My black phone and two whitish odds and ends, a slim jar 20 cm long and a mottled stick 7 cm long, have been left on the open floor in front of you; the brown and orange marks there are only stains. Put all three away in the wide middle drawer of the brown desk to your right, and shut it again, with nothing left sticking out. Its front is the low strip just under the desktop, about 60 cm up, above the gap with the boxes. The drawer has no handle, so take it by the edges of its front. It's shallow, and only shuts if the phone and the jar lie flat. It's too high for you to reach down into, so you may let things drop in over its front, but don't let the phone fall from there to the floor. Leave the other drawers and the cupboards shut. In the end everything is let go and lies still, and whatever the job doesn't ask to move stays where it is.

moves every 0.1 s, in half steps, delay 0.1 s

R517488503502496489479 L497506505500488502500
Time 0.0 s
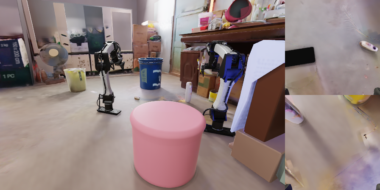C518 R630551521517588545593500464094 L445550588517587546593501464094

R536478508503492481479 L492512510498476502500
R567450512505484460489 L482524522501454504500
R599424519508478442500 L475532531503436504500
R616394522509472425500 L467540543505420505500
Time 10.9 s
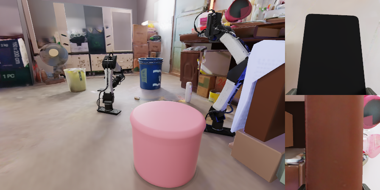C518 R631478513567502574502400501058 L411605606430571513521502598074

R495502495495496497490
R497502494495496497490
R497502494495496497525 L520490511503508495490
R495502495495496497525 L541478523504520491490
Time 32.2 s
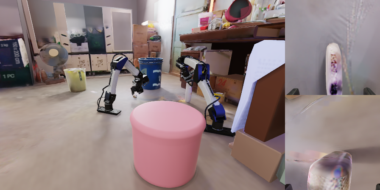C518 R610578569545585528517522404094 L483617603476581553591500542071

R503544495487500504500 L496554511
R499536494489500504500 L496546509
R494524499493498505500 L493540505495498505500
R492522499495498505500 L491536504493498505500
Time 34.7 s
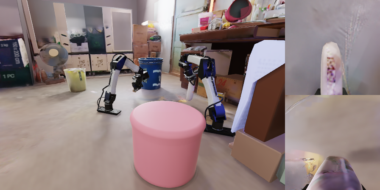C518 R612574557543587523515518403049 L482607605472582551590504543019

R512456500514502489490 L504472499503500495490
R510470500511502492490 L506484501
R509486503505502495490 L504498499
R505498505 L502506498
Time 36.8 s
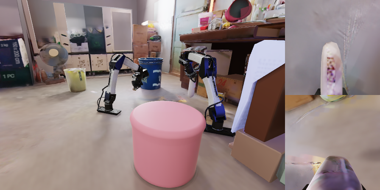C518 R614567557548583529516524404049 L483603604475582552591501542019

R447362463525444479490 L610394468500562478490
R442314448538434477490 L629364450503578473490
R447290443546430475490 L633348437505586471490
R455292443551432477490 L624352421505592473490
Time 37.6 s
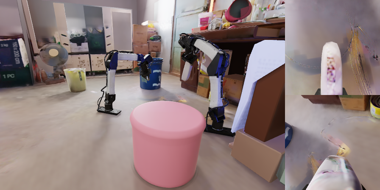C518 R595526543527561574570540441049 L517570587532580550594478474019

R483270442577448490490 L592364382515600469490
R501262437583456489490 L583366375516600467490
R508258433586460491490 L574368369518600464490
R520260431587466488490 L567368366520600462490
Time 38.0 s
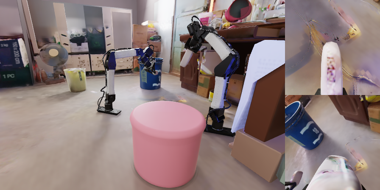C518 R593499534510536593584546473049 L530554571560573532571470436019

R530260428589470486490 L561370363523600459490
R546262429592482479490 L552372361525600457490
R562264428593492473490 L548376359526600455490
R583278440589508464490 L542384362526600451490
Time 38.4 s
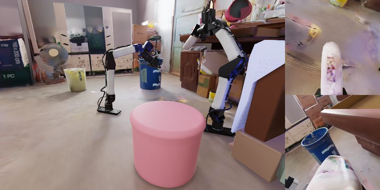C518 R598473527502505600591542496049 L539540553579562506532467411019

R592290449586520456490 L539394367526600451490
R602326478570532449490 L538412373525598449490
R623348504561548446490 L541422377527598446490
R646380520548560449490 L536434386527594444490
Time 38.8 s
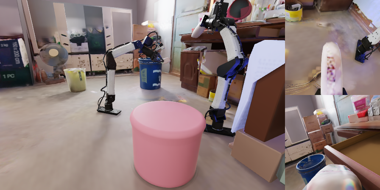C518 R611454527506480598597524499049 L543526535585547475486474405019

R658404518537564449490 L534434394526592440490
R642418497531558456490 L525440412522578441490
R620424478528550462490 L517446426519566446490
R570422461529534470490 L509456448515548457490
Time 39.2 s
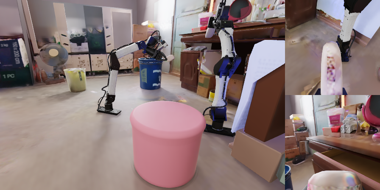C518 R634452539526474593597506475048 L547522523578536448449486415019

R529424456529518479490 L508460464510534466490
R505426459529508483490 L506468477507522472490
R497430462528504485490 L507472481506518477490
R496436466526502487490 L507476482505516481490
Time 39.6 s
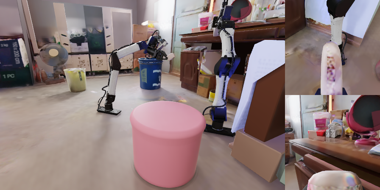C518 R641450538534472590594501465048 L548519519574531440439493421019

R494438467526502487490 L507478484505514481490
R494442469525500489490 L506482487503512485490
R491450473523500492490 L504488491502508489490
R492460477519498494490 L503494495501504494490
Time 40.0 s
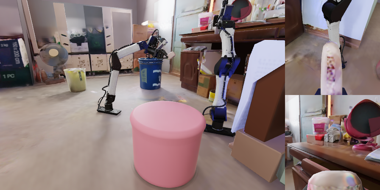C518 R641447537534467588593499463048 L548517518573527437435499424019

R493468481515498495490
R493474481512498498490
R493480483508498499490
R496490487 L500504502
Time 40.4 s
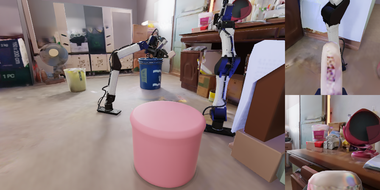C518 R641443535534461586593499463048 L549516517572525436433502425019

R496494491 L500504502
R497498494 L500504500
L500506502
R498504502 L500504500
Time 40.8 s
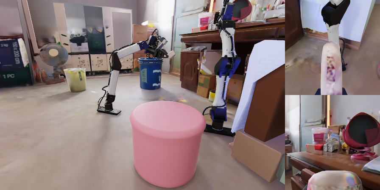C518 R641442533534459585593500463048 L549516517572525436433502425019

R499508506 L500506502
R499508506 L500504502
R499508506 L500504502
R499508506 L500504502
R499508506 L500504502
R499508506 L500504502
R499508506 L500504500
R501508506 L500504500
R488510500496496501490 L500504502
R477510496496492501490 L500504502
R457520487494486499490
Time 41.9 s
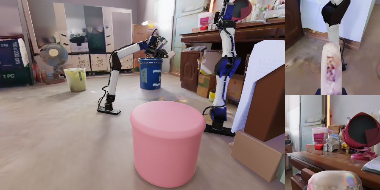C518 R641443533533460585593499463048 L549516517572525436433502426019

R439524478496480499490
R432554486483478497490
R433568492479476494490
R438598507466476490490
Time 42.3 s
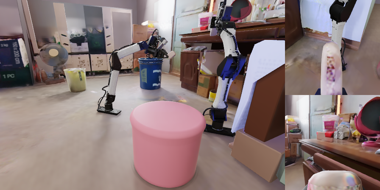C518 R632452532525470592596497473048 L549516517572525436433501426019

R439630523453474486490
R435658534442472482490
R431674537438470481490
R428678529436466481490
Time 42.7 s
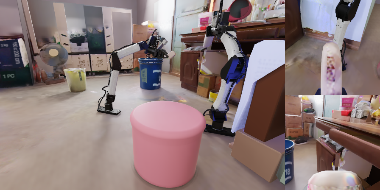C518 R623471533511491599599488488048 L549516517572525436433501425019

R426674519438464481490
R424668508442462480490
R423666500444460482490
R423666491446458481490
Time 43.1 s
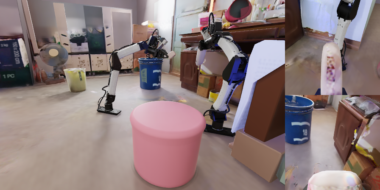C518 R612500537494524597597480511048 L549516517572526436434501425019

R423664488448458483490
R421664482448456483490
R421660478449454485490
R424658473449454485490
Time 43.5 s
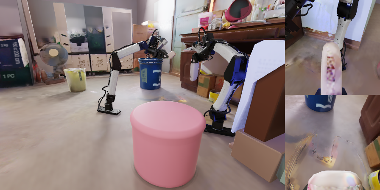C518 R600527536478551583591481536048 L549517517572526436434501425019

R424664471449454487490
R424672471447452487490
R423680469445452488490
R428672470449456489490
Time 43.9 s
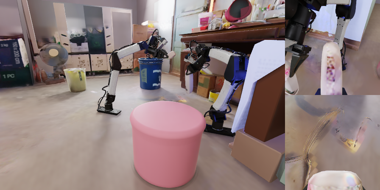C518 R589550531465571562580488559048 L549517517572526436434501425019

R430664472454458490490
R433642488464468492490
R434624508472476493490
R436606528482484493490
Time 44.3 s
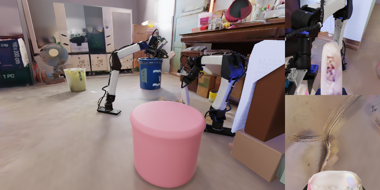C518 R579575526461585536568500574048 L549517517572526436434501425019

R436596538488490492490
R441590543490496492490
R447588544492500489490
R457602542487502486490
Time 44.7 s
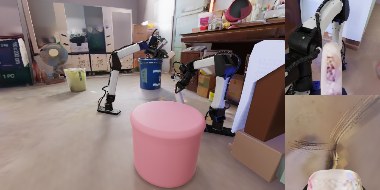C518 R569586531459586530562502579049 L549517517572526436434501425019

R462618537483504485490
R476628527482506481490
R491636516480506479490
R503640506480506477490
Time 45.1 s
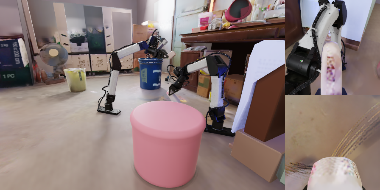C518 R558593540455584532561503579049 L549517517572526436434501425019

R511644496477506476490
R520646488477506474490
R527650481477506474490
R534648474477506472490
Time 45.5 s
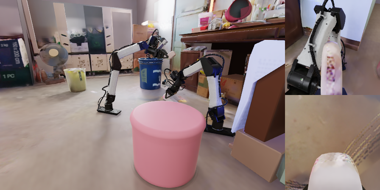C518 R552602544453582533560503580048 L549517517572526436434501425019

R541642468474506470490
R542626462473506472490
R536604465476504478490
R531584468480504481490
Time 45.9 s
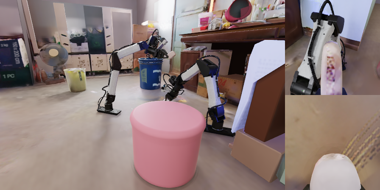C518 R553612544457585532562502579048 L549517517572526436434501425019

R529576468480502481490
R528576466478502482490
R531574468478502482490
R530574466478502482490
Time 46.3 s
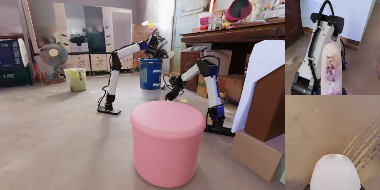C518 R553613545457585532562501579048 L549517517572526436434501425019

R528574466478502482490
R528570466478502482490
R530566466478502482490
R530562466480502481490
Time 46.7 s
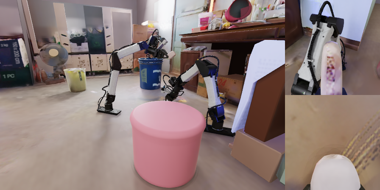C518 R553615545458585532562501579048 L549517517572526436434501425019

R527552467481502485490
R521540470483502487490
R523540469483502487490
R523540469483502487540
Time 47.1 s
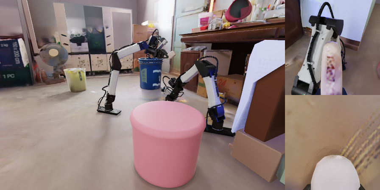C518 R554617545460586531562501578048 L549517517572526436434501425019

R523540471483502487540
R521538472484502489540
R506506491495500497509
R496490503502500502505
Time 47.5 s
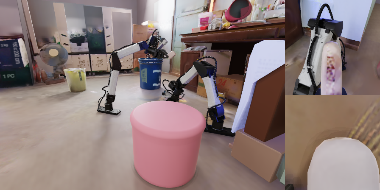C518 R557623540465591524562503578091 L549517517572526436434501425019

R497490505
R497490505
R497490505
R497474505
R497458505
R501424506
R505390507504500501500
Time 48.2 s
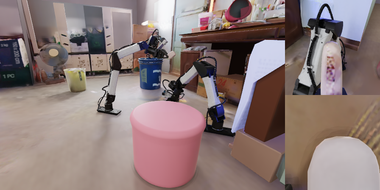C518 R558623540466591523563503578094 L549517517572526436434501425018

R521352516514500499480
R536322530526502499480
R567310535535502494488
R591314532541500489500
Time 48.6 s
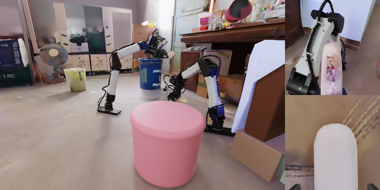C518 R562610539471593523564501577074 L549517517572526436434501425018

R608322525542500482500
R616326522545500478500
R617324519548500475500
R619320515550500475500
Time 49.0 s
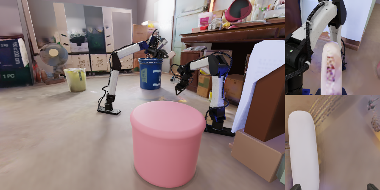C518 R579589542481591538566483574074 L549517517572526436434501425018

R620318511550502473500
R619314509552502470500
R620314501551504466500
R621314494552504464500
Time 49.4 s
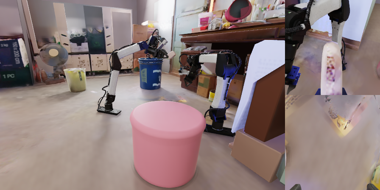C518 R598568544495584554564462566074 L549517517572526436434501425018

R620312487552506462500
R618310479552508462500
R615306471551512458500
R614304465551512456500
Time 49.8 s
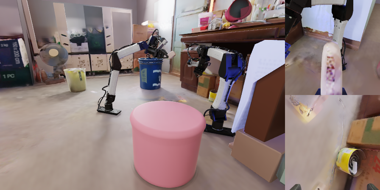C518 R618548542512573568559440554074 L549517517572526436434501425018

R612302457550514452500
R611300450550516450500
R607298442550520448500
R602292437549520446500
